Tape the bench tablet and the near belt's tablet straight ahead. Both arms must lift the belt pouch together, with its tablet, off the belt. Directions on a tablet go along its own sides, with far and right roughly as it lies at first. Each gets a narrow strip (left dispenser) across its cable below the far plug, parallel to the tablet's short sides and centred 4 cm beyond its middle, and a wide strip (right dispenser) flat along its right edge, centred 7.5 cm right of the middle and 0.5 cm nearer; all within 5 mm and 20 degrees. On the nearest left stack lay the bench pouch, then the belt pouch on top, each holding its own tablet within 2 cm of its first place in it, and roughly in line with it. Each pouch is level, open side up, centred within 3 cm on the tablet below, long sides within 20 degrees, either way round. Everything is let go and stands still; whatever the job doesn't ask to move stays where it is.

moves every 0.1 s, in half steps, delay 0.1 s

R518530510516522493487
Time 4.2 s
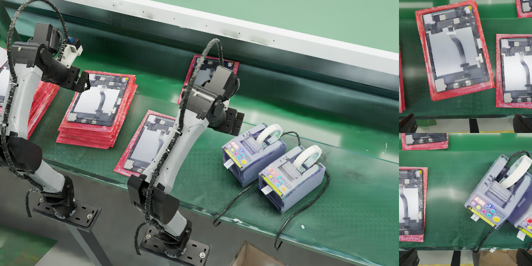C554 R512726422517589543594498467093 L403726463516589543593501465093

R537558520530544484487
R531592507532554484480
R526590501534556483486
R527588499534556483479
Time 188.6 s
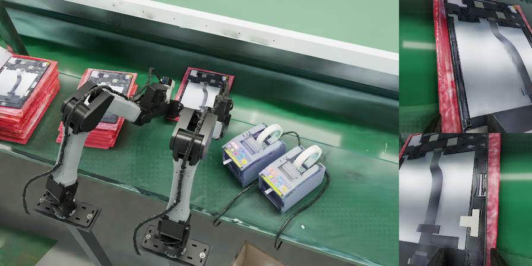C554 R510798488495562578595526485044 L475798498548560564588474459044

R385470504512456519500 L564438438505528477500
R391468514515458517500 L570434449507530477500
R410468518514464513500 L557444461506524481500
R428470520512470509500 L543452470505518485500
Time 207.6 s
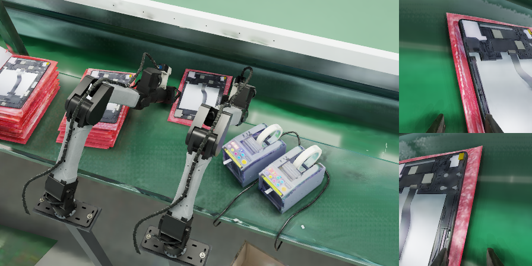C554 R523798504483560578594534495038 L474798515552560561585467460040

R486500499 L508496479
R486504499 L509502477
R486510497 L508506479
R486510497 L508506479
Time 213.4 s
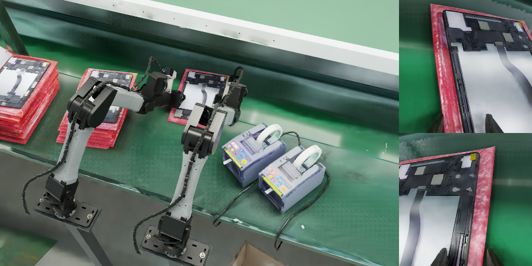C554 R518798505486559579595531493038 L478799511552560561586468459040

R482502498497496504500 L509504504
R482502498497496504500 L509504504
R482502498497496504500 L509502504
R482500498497496504500 L509502504
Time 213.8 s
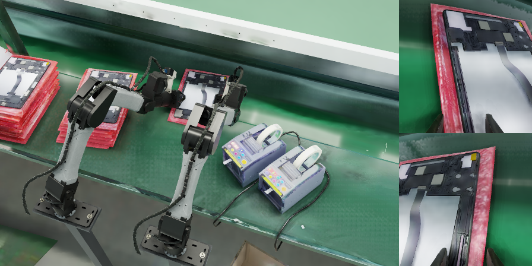C554 R518798506486559579595531494038 L478799511551560561586468460040

R486502499 L509502504
R492502498 L509502504
R496500499 L507504504
R496502499 L507502504
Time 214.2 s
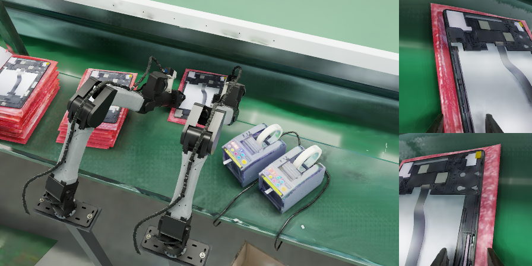C554 R516798506485560579595532494038 L478799511551561561586468460040

R496500499 L507502504
R496502499 L507502504
R496502499 L507502504
R496500497 L507502504
R496500497 L507502504
R496500499 L507502504
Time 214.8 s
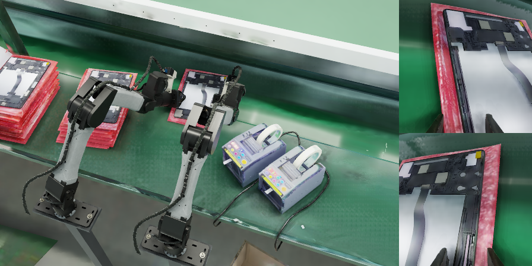C554 R516798506485560579595532494038 L478799511551561561586468460040

R496500499 L507502504
R496502497 L505502503
R496502497 L506502501
R496500499 L506502501
R496500499 L506502501
R496500497 L506502501
R496502497 L506502501
R496500497 L506502501
R496502497 L506502501
R496500499 L506502501
R458514493496488511500 L531504478497512495500
R419528489490478518500 L555504454492522490500
R388524491491468523500 L582488441493532484500
R359518491494460529500 L607470428497540477500
R362504498498458528500 L610456433499542473500
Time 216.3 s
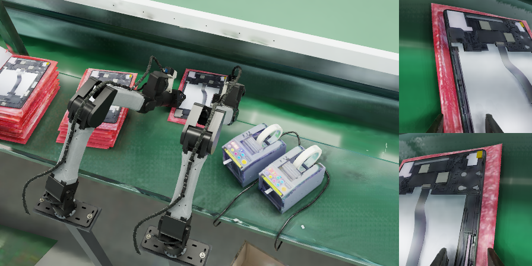C554 R516798506485560579595532494039 L478799511551561561586468460040

R364490504503458525500 L613442438504542470500
R365478511507458524500 L616428443509542467500
R366464515512456523500 L621412448513542466500
R367448519514456521500 L623394450518542463500
R368430524518454520500 L626376453520542461500
R366410525520454521500 L626360453521542459500
R364392527522452521500 L626344453521542459500
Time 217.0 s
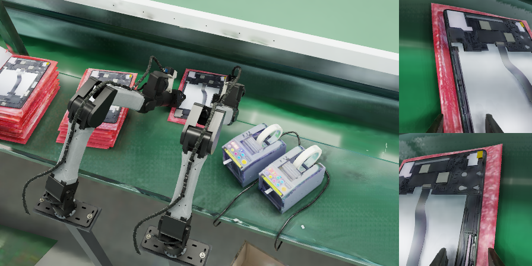C554 R516798506485560579595532494039 L478799511551561561586468460040

R357370517524450523500 L617320449521538457500
R351352510526446524500 L609296447524534454500
R337350488529436527500 L587268436532522443500
R325354469530426531500 L566246430541512433500
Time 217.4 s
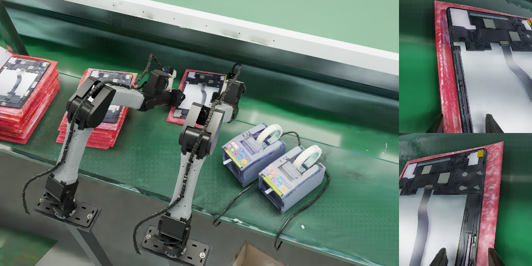C554 R515794504484562577594532493040 L478796509550563559587466464040

R317384458528418532500 L551266423542498435500
R322412454524414532500 L547282430544490438500
R328436454520414531500 L550298437543486440500
R331446448515414534500 L551304441543484440500
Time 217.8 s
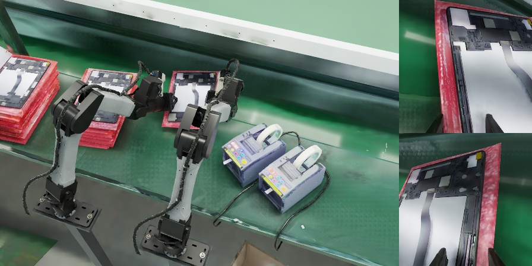C554 R508786498472559576594534507040 L470790498542562567590463478040

R333442447517418534500 L554300446544486436500
R333434447517420534500 L555292452547486432500
R341436450524428532500 L560300457549494431500
R348442456529436528500 L565308463552502429500
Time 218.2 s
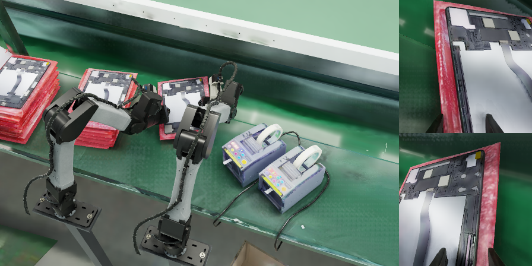C554 R500787493458559569590535524040 L463791485529562573593465494040

R361470463524446532500 L577332481549512431500
R375492472518454532500 L592350501549520433500
R384494478513458533500 L601352517546522434500
R390496477509458535500 L603356524546522438500
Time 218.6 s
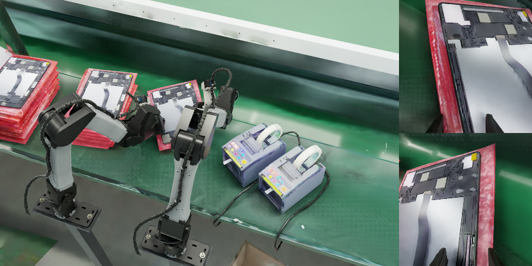C554 R495789489454557569589532532040 L459794477525561575593464498041

R392500471502460537500 L601358523541522441500
R390506467496460538500 L598360520538522447500
R389508463492462539500 L596362518535524448500
R390512461489462541500 L594368518535524450500
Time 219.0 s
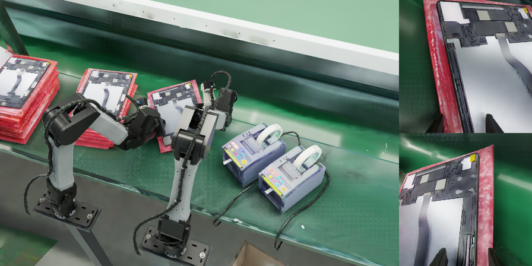C554 R495790490455556570589531533040 L459797477526560576593463498041

R391516457487462540500 L593376515533524452500
R391520457486464540500 L593380515530524453500
R400520459484466538500 L583392513527522459500
R409526458484470536500 L573406513524520462500
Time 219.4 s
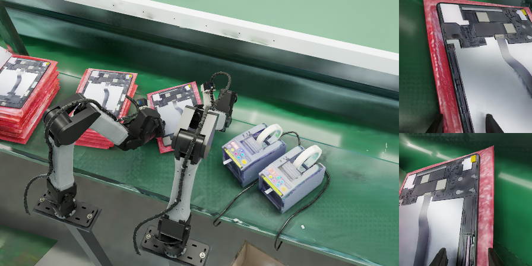C554 R495792489455556569589531533040 L459797477526560575593463498041

R430528465486476530500 L552426513520514472500
R448530473487482522500 L534446511516510481500
R475524481490490516500 L512458513513504488500
R500516490494496509500 L489470514511500498500
R512504490494498509521 L474478509505500503520
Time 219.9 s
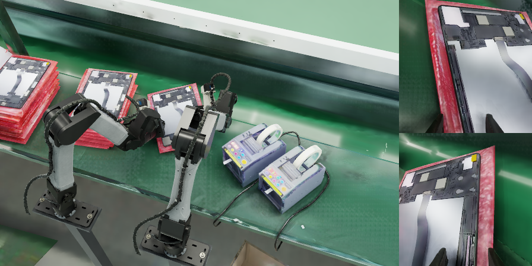C554 R495794489455558568589533531040 L459797477525560576593464498041

R520494490492498509521 L457486501500500508520
R530460504503496505516 L453470502500498508516
R543426521515498499506 L446452503502496509506
R542418525519498498500 L453438511505494505500
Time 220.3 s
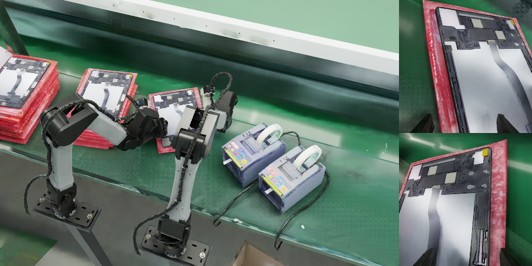C554 R493794486451560563587539531064 L459796475527562574593464495063

R548416524521502496500 L464424517513494499500
R548424524522502494500 L477424524518494493500
R546430524522502492500 L484428527520494492500
R533458517515502495500 L489444524516494493500
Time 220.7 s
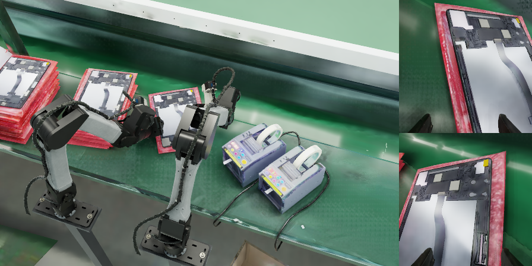C554 R494790487450560562586540532065 L456794474526564572594467496065

R525484509509504498500 L494454521514496493500
R525484509509504498500 L495452522516496491500
R527482510509504498500 L495450523516496491500
R531480510511504496500 L495448525518494492500
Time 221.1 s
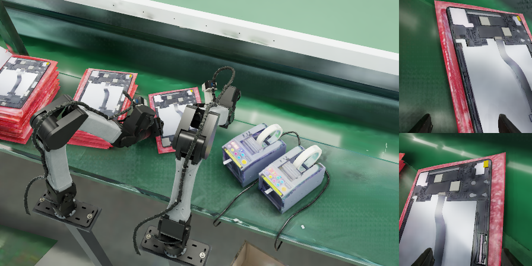C554 R494790487449560562586540532065 L455794473526565571594467496065

R531480510511504496500 L492448527518494492500
R530480512511504496500 L492448527518494492500
R530480512511504496500 L492448527518494492500
R530478512511504496500 L492448527518494492500
R530478512511504496500 L492448527518494492500
R532478513511504496500 L492448527518494492500
R532478513511504496500 L495448525518494492500
R532478513511504496500 L493448525518494492500
R530478512511504496500 L493450525516494491500
R530478514511504496500 L493450525516494493500
R526478514511504496500 L493450523516494493500
R528478514511504496500 L493450525516494493500
R526478514511504496500 L493450523516494493500
R526478514511504496500 L493450525516494493500
R526478514511504496500 L493450525516494493500
R528478514511504496500 L493450525516494493500
R528478514511504496500 L493450525516494493500
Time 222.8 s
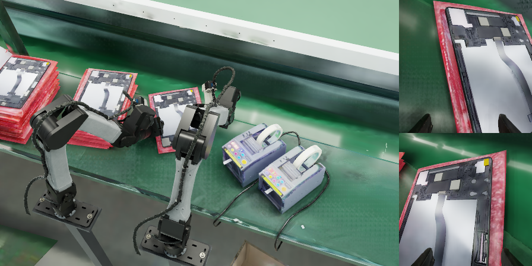C554 R494791486449560562586540531065 L456794473526565571594467496065

R524480513511504496500 L493450523516494493500
R522480513511502496500 L493456523516494493500
R520480512509502496500 L494468517511496494500
R518482510509502498500 L495482513509496498500
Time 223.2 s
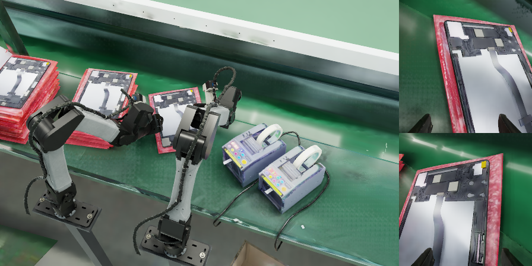C554 R495790487450560563586540531065 L456790475527562574593465496065

R518482510509502498500 L494486509506498499500
R518482510509502498500 L494486509506498499500
R518482510509502498500 L496486509507498497500
R518482510509502498500 L496486509507498497500
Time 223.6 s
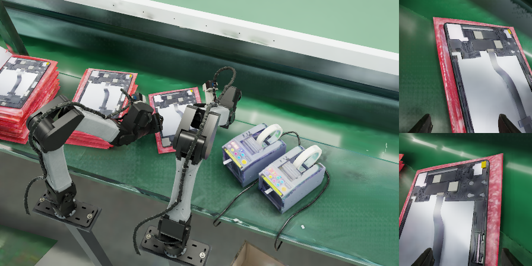C554 R495790487450560563586539531065 L456790475527561574593465495065

R516482510509502498500 L496486509507496497500
R511484508507500497500 L494488507506496499500
R505486507 L494488507504496499500
R501488506 L494488507
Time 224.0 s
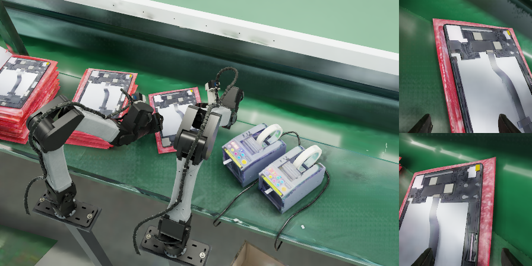C554 R497790487451559565587538531065 L456789475527561575593464495065

R501486506 L494490507
R501486506 L494490507
R501486506 L494490507
R501488506 L494490507
R501488506 L494490507
R501488506 L494490507
R501490504 L497490505
R499490504 L499490504
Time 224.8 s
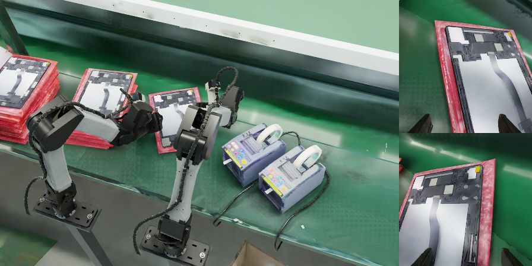C554 R498789488451558565587538531065 L455789476526560575593464496065

R499492504 L500494502
R499492504
R499492504
R499492504
R506478481499524494500 L500470500
R513466458497550487500 L500442500
